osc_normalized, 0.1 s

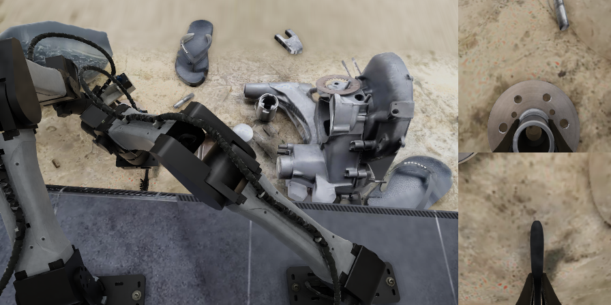R 319 177 35, 16 -2 -99, -2 -100 2, 10. L 479 252 37, 32 -50 -80, -87 -50 -4, 30. Camera 5 -4 775, 41 -5 -91, -5 -100 3

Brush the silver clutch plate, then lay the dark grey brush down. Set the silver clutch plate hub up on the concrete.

[0.000, 0.016, -0.022, 0.002, -0.005, -0.002, 1.00, 0.001, 0.001, -0.010, -0.001, 0.000, 0.007, 1.00]
